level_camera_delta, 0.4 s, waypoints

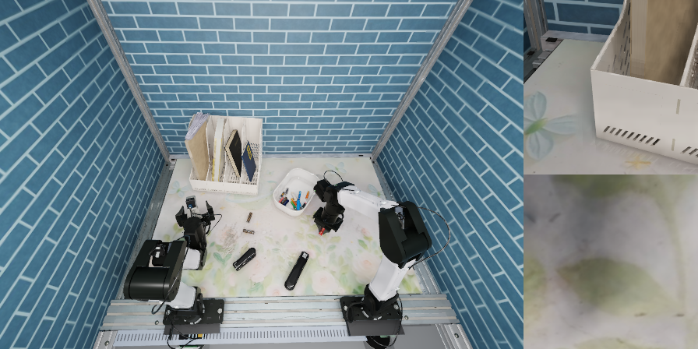R 263 843 393, -5 99 -13, 78 -5 -63, 14. L -265 769 462, -29 18 94, 96 3 29, 91. Camera 895, 1 77 64, 100 -1 0

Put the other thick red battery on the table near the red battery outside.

R504539510507499500486 L500500500
